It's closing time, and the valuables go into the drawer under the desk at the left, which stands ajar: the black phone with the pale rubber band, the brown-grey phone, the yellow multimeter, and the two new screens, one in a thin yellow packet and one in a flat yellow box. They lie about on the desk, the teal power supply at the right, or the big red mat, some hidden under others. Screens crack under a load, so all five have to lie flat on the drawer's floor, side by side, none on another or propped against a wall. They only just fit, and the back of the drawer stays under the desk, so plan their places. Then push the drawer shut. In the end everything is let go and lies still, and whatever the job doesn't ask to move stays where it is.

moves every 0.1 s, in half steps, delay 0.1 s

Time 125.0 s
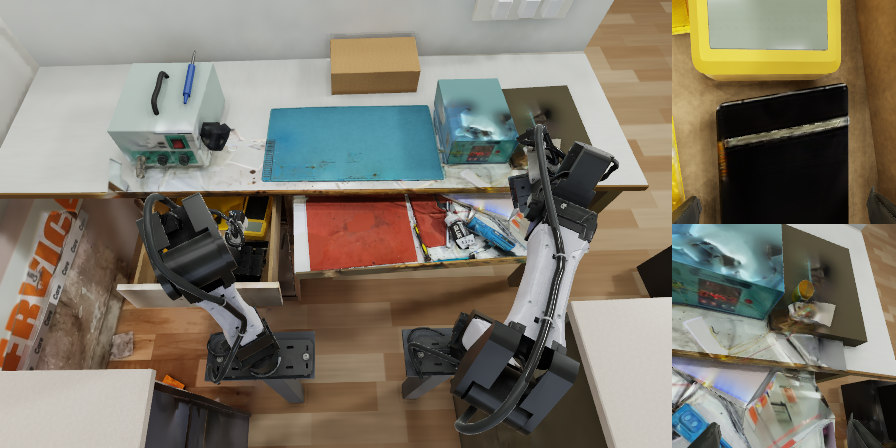C561 R594665368525560576593462500068 L436733352518592535598486485091

L500442496506500503500
L499436494496500497500
L491424507493500495500
L483412524
L483410524508502503500
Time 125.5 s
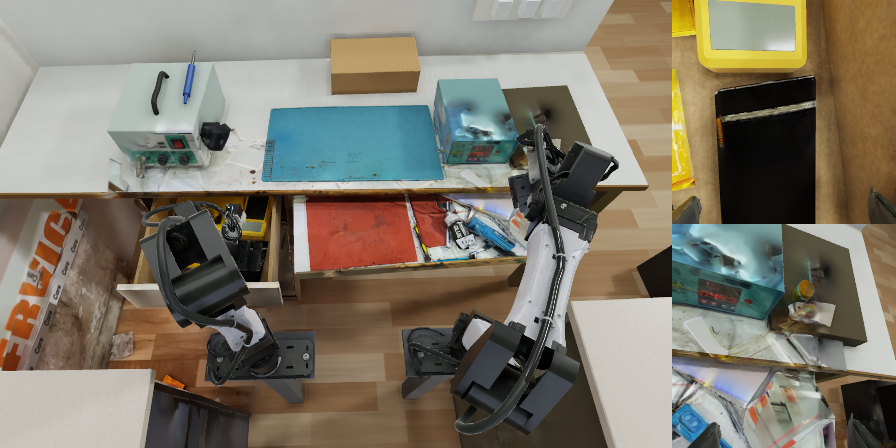C561 R594665368525560576593462500068 L437722351522593529597482486091

L490410515508502503500
L492412513509502505500
L490436513511502505500
L491460511509500505500
L495480505504502503500
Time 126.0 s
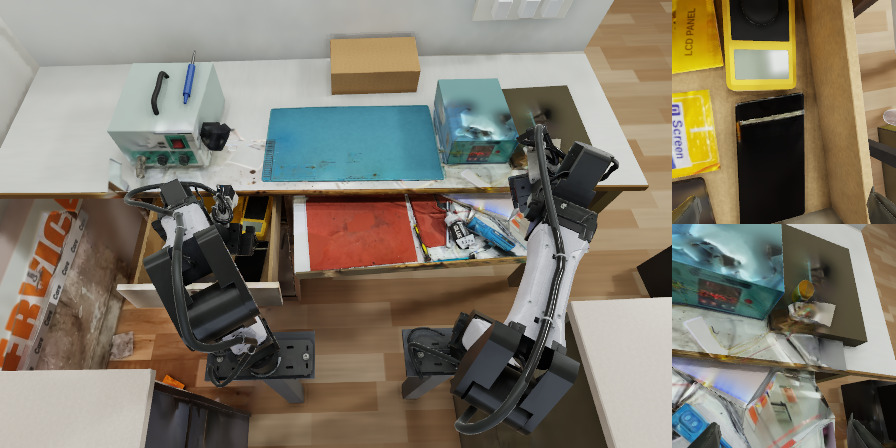C561 R594665368525560576593462500068 L436710352521593531597483486091

L496482502
L494482503
L494482503
L495486505
L496490502
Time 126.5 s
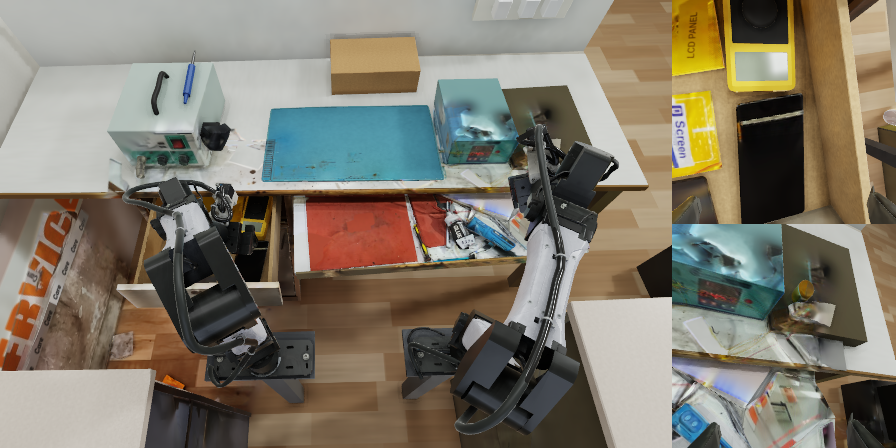C561 R594665368525560576593462500068 L436708353520593531597484485091

L498496500
hold
hold
hold
L495496489498482496493
L491494477493466495493
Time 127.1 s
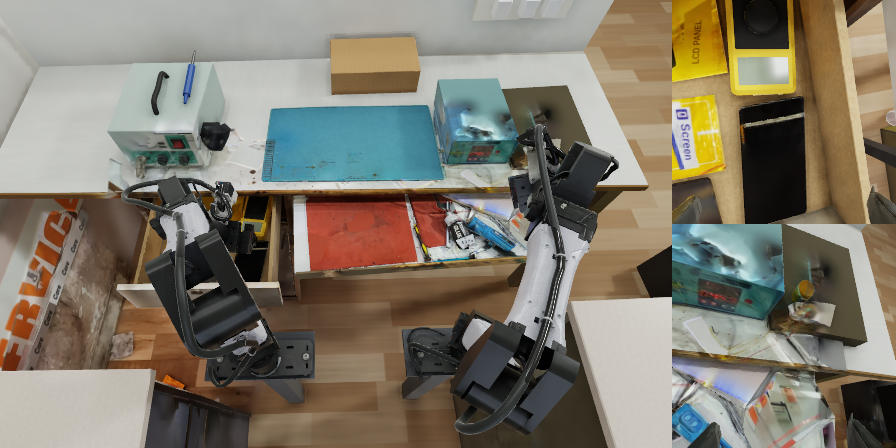C561 R594665368525560576593462500068 L435707353520593532598484485088

L488494467489452491489
L489502457485446490492
L488508451482442488488
L490512449480440488491
L493518444478440487489
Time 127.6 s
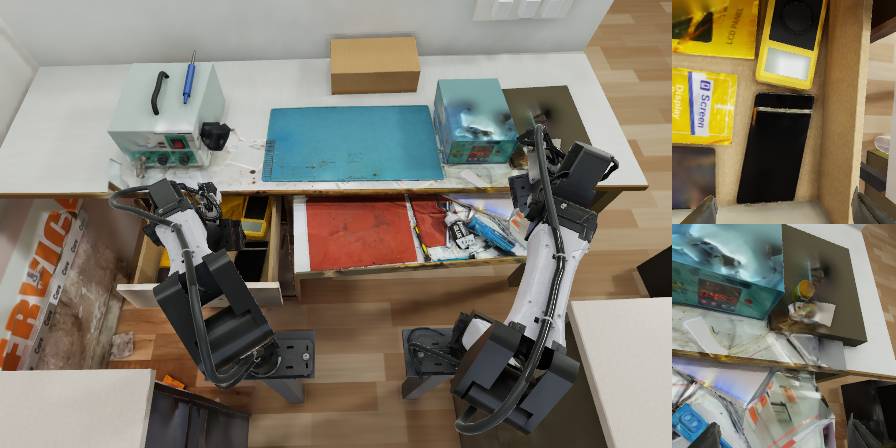C561 R594665368525560576593462500068 L432702348513593535597481514069

L493522442478440487492
L493522442478438487488
L493520444478438487492
L493520444478438487489
L491520445478440487492
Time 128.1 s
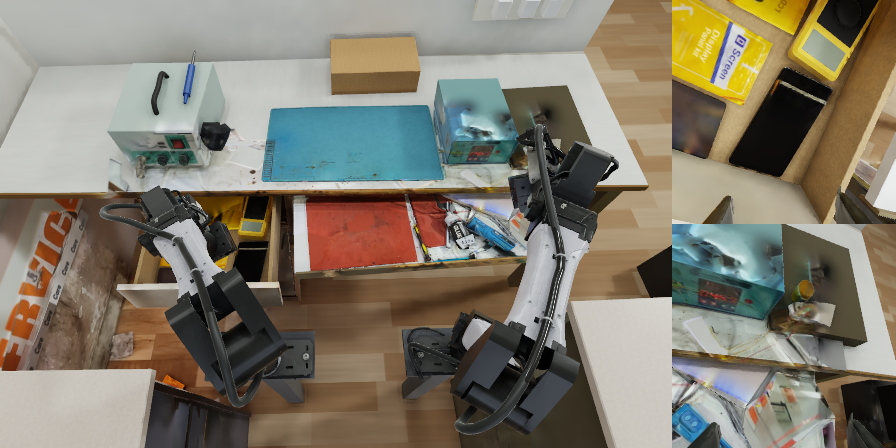C561 R594665368525560576593462500068 L430700340508595532585477547050

L491520445478440487488
L491518445478440489492
L490514447478440489489
L488512449481438490492
L486510451481438490488
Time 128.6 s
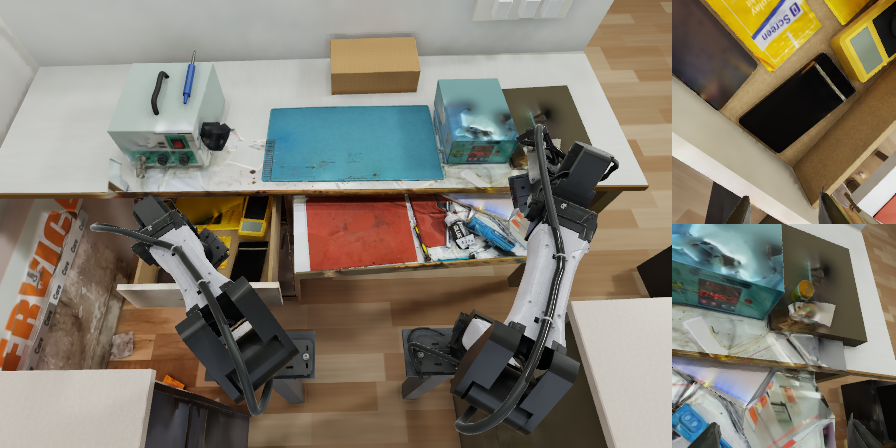C561 R594665368525560576593462500068 L430700331507597525562476575032

L484506454481440492491
L485506456481440492488
L481502460483440494492
L480502464483440496490
L480502466483440496493
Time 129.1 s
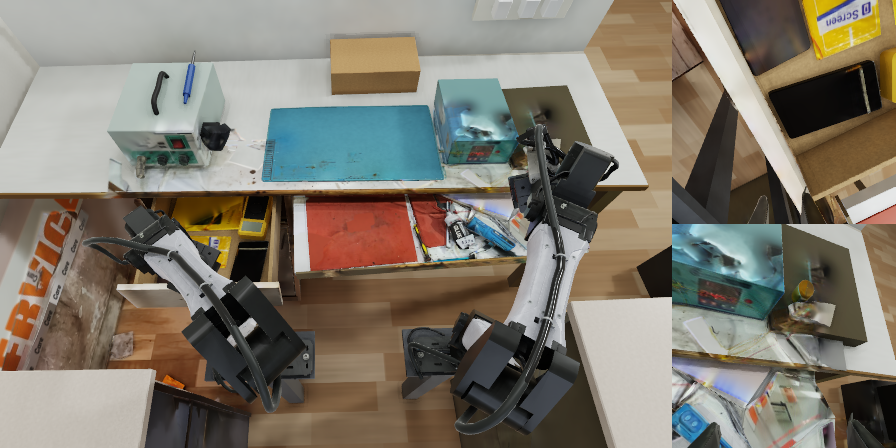C561 R594665368525560576593462500068 L429700324507598518531481593012

L482508468483440496488
L482512470483440496491
L484540470492454497500
L486568465500470496500
L498574466500484496500
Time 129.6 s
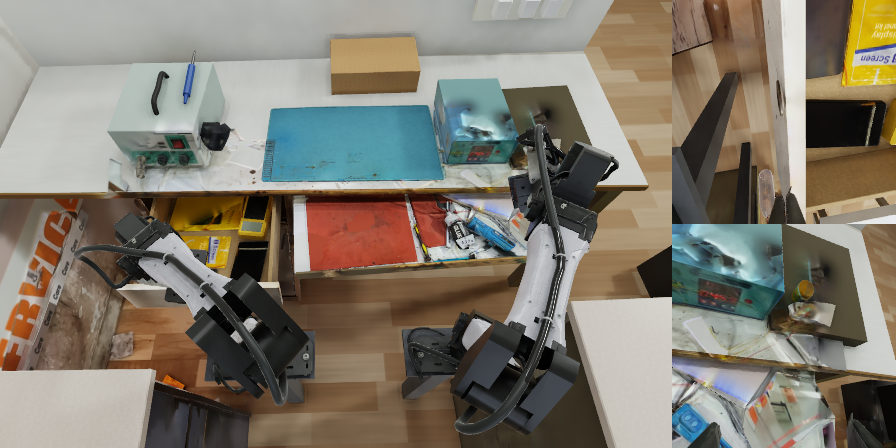C561 R594665368525560576593462500068 L424702320501598518500482598000

L516584470499494492500
L516590484505500493500
L520584485503500492500
L526560499501502488500
L524538517503502490500
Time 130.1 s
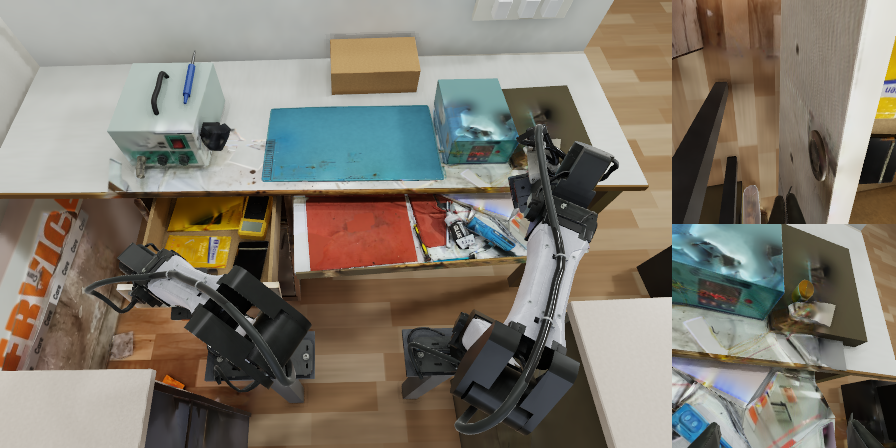C561 R594665368525560576593462500068 L423715318500597522497478597000

L521528544509500491500
L524526564513498488500
L526526551510496487500
L524520568519496488500
L522516580521496487500
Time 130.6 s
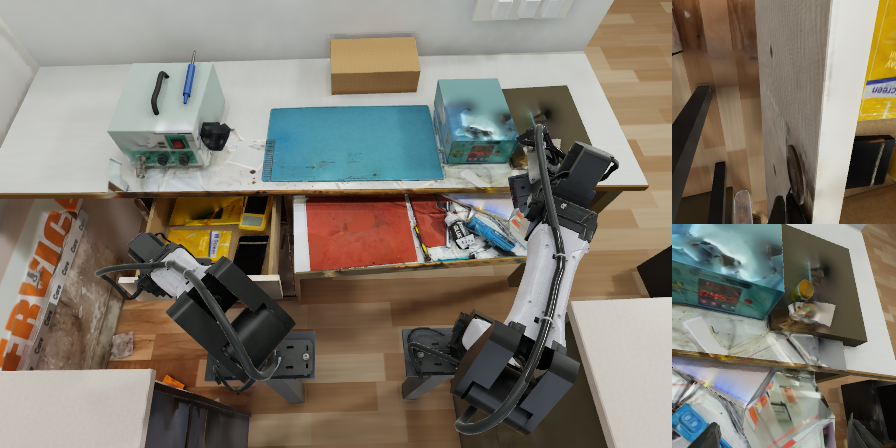C561 R594665368525560576593462500068 L423716328499596529500471596000

L523516586523498487500
L521512592527498487500
L520508596527496487500
L518506595525496487500
L516502597525498489500
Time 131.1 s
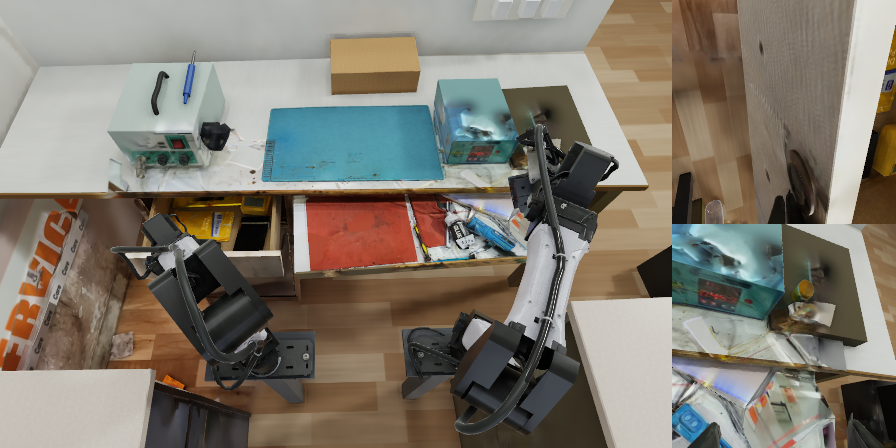C561 R594665368525560576593462500068 L423719345499591542500458591000

L514500601527498489500
L512498601527498489500
L514498599527498489500
L512498597525498489500
L512498599525500491500
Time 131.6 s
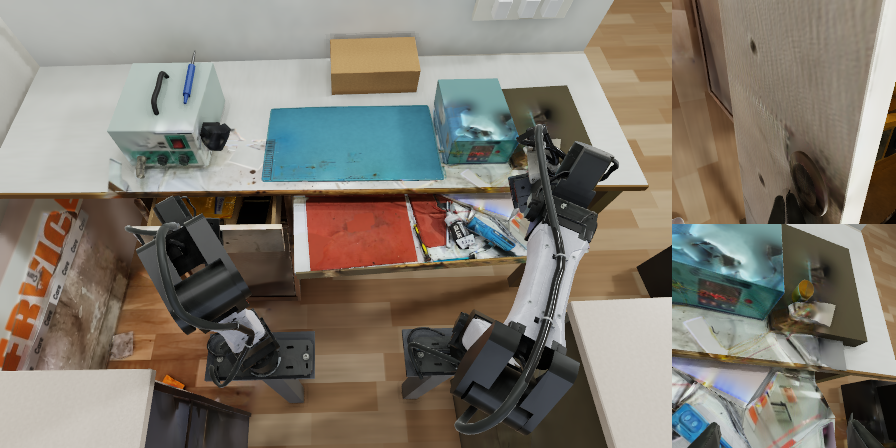C561 R594665368525560576593462500068 L423719363499583556499444583000

L512498601525500491500
L512498583519500492500
L512500565513500490500
L510500553509500491500
L510502551507500493500
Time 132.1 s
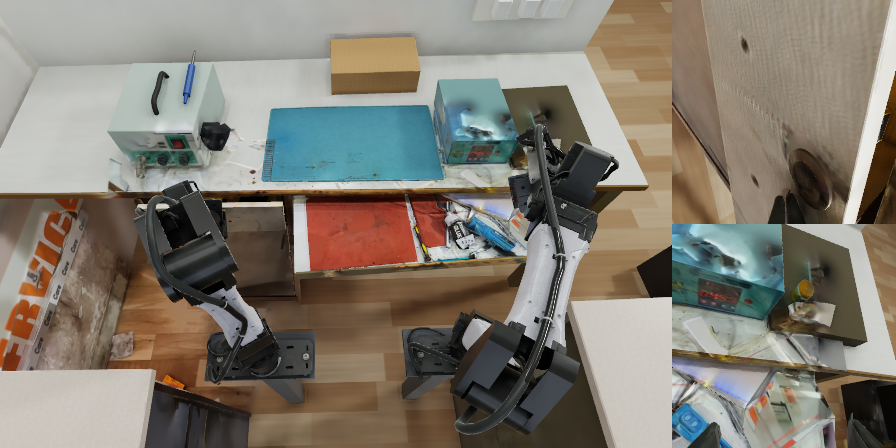C561 R594665368525560576593462500068 L422719376500576565498435576000

L510502551507500495500
L510502551508500497500
L511502539506500497500
L510502529
L508504519
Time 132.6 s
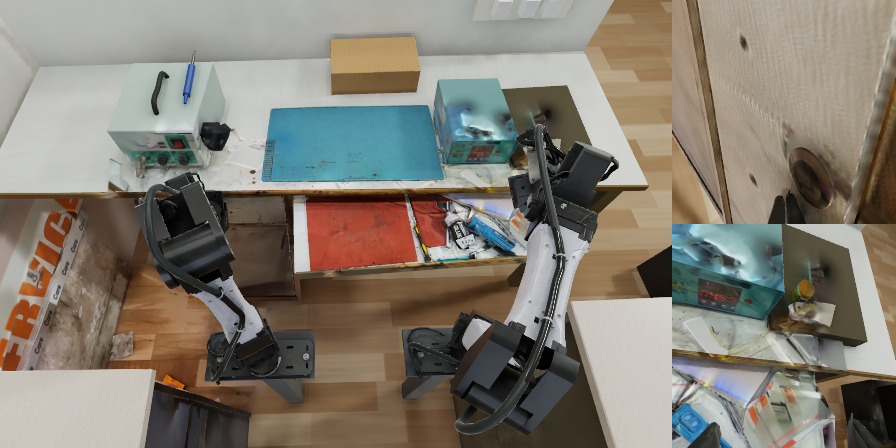C561 R594665368525560576593462500068 L423719382501574567498433574000

L508504517
L508504517
L508504517
L508494487
L509478459500502498500
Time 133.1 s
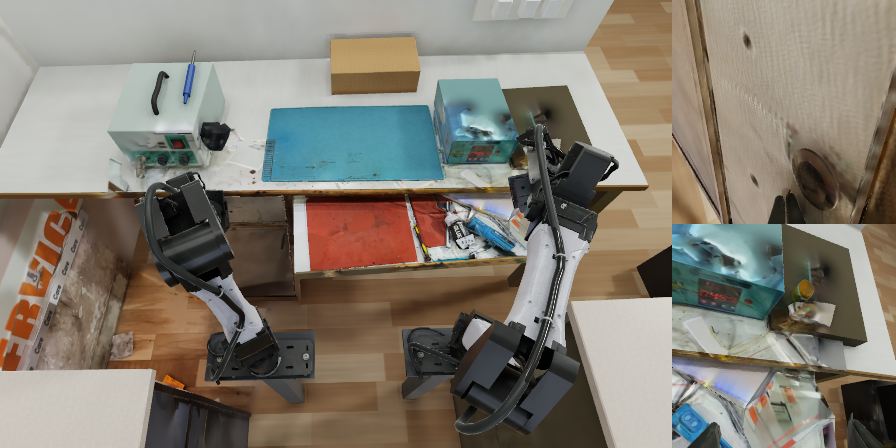C561 R594665368525560576593462500068 L423720382501575567497434575000

L509472444
L512458420494502499514
L510464398484500498512
L508448400482500500532
L505432413484502502524
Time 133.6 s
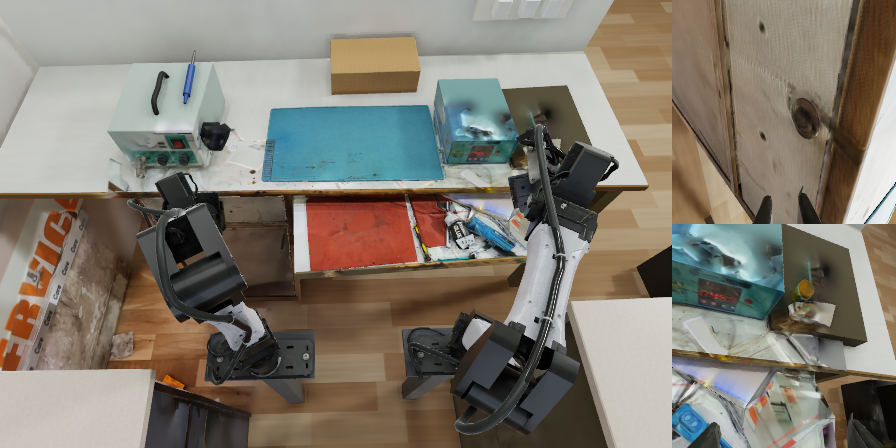C561 R594665368525560576593462500068 L425708371503577563495437577025

L501454445491504505511
L492470481501504508500
L493492491
L496504484
L496504486
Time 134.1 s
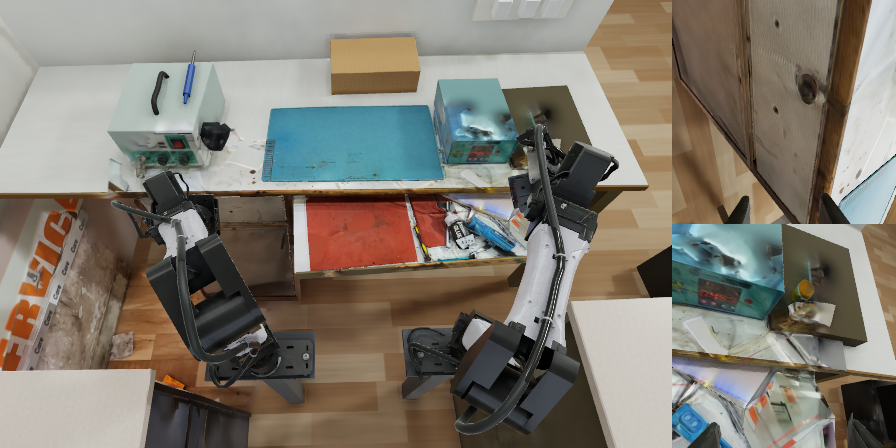C561 R594665368525560576593462500068 L425702366503579561497439579036

L496504486
L499502488
L501502490
L501502494
L501506494
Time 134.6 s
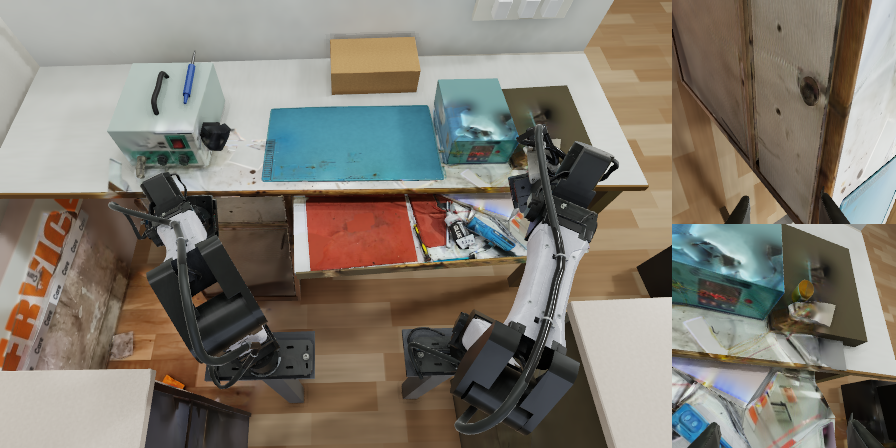C561 R594665368525560576593462500068 L424701365502579561498439579036

L503508494
L503508496
L503508496
L503508496
L503508496
L503508496
L503508496
L502504498
hold
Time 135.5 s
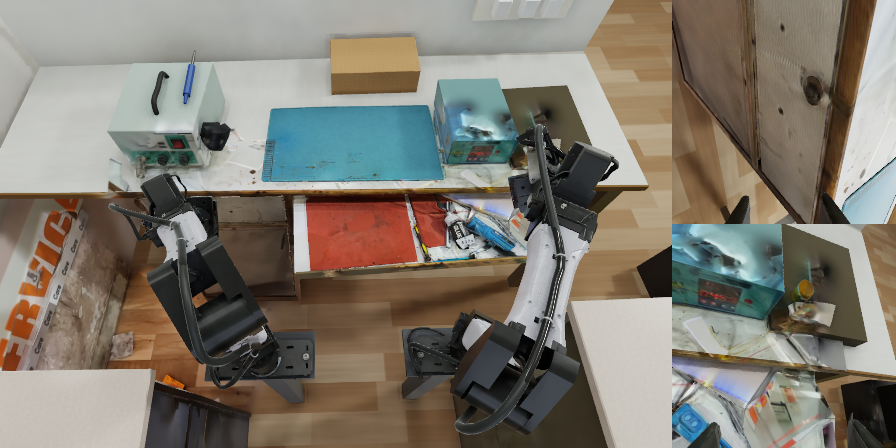C561 R594665368525560576593462500068 L425702364503580560497440580036

hold
hold
L500470480494498499524
L501438460488500499525
L488428481497500506511
L472430518512502515500
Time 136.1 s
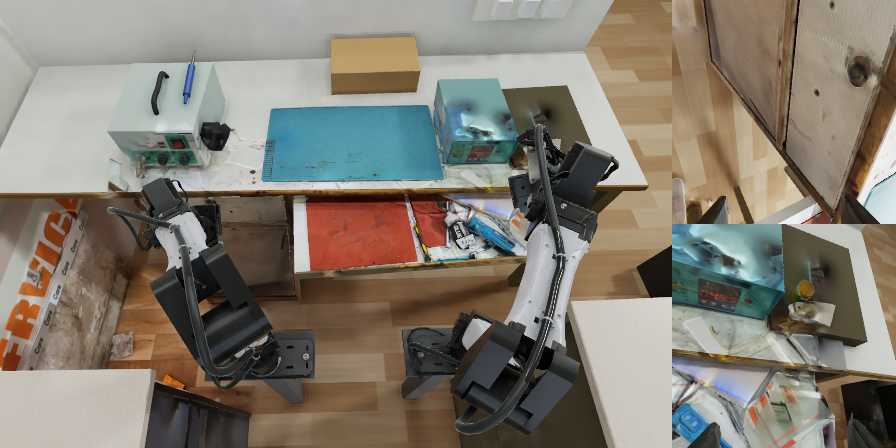C561 R594665368525560576593462500068 L428699356507585553494448585060

L476460521510502513500
L483476512505500507500
L483476512505500507500
L483476512505500507500
L485478512505500505500
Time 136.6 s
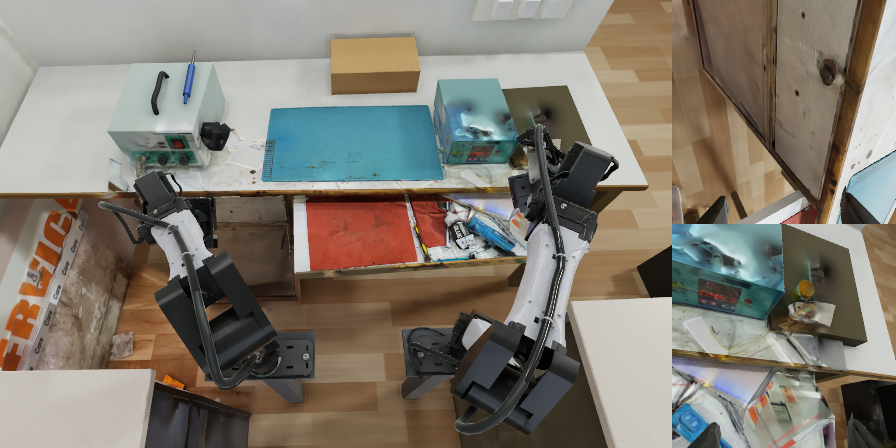C561 R594665368525560576593462500068 L426696358505583555496445584060

L491486507
L494494503
hold
hold
hold
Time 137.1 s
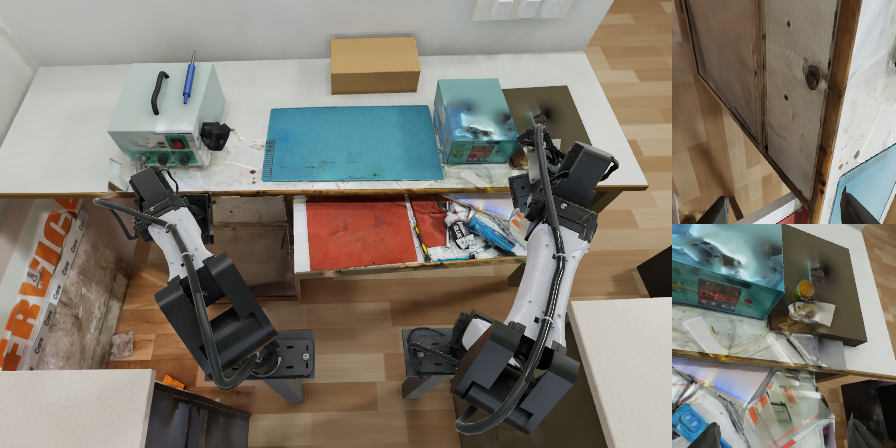C561 R594665368525560576593462500068 L425694359504583556497444583060

hold
hold
hold
hold
hold
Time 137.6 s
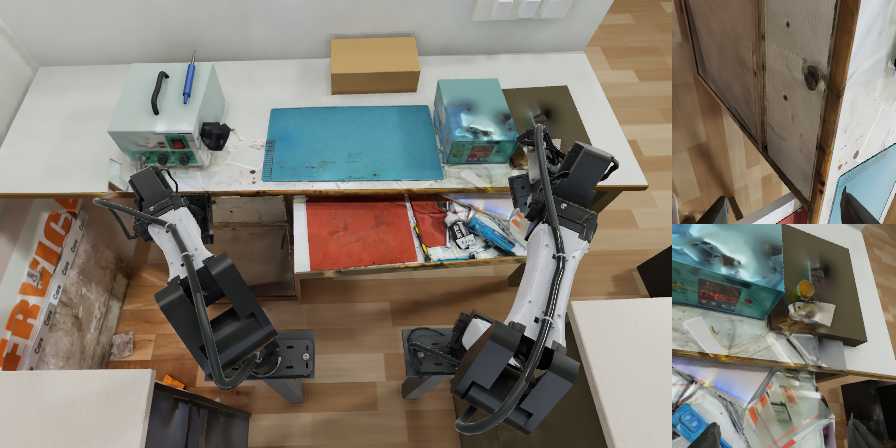C561 R594665368525560576593462500068 L425694359504583556497444583060

hold
hold
hold
hold
hold
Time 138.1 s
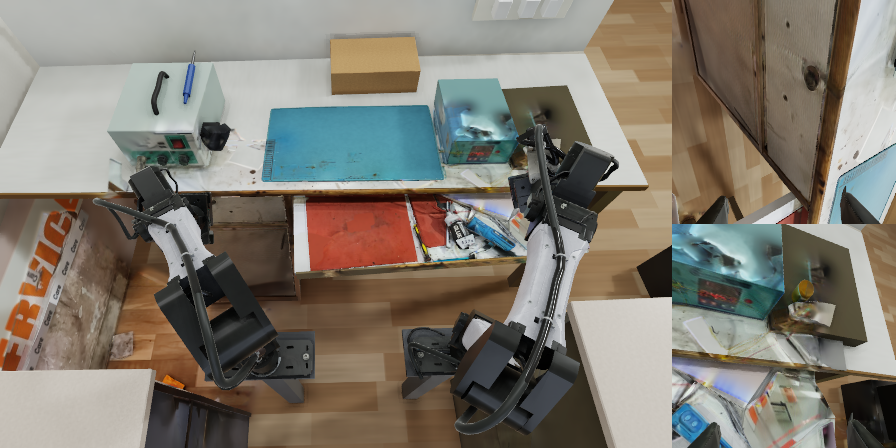C561 R594665368525560576593462500068 L425694359504583556497444583060

hold
hold
hold
hold
hold
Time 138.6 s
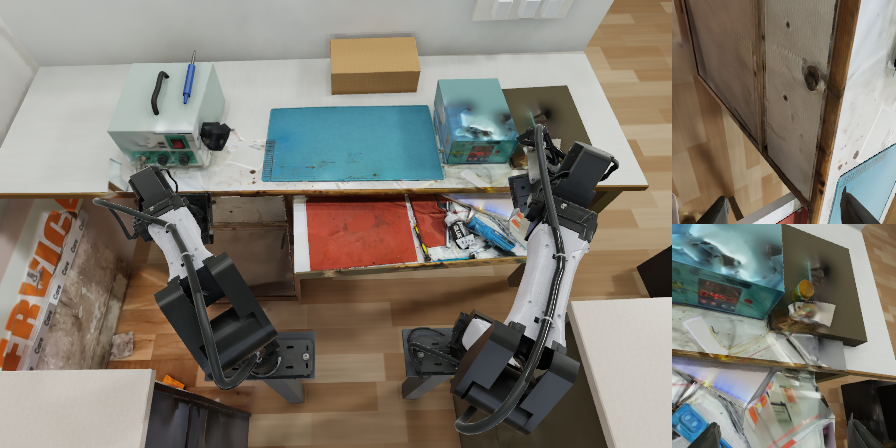C561 R594665368525560576593462500068 L425694359504583556497444583060

done
